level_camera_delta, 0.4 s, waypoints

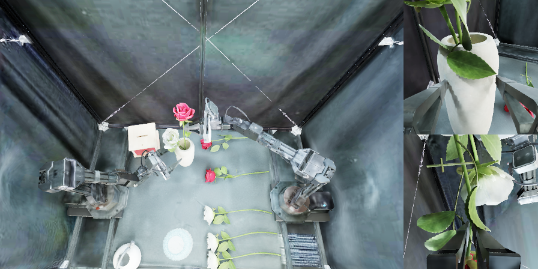R -54 778 413, -99 14 2, -6 -27 -96, 1. L -104 938 354, 82 2 57, 57 1 -82, 61. Camera 1149, 2 90 44, 100 -2 0

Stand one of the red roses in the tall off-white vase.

R500521493500499500499 L500500500500500500500
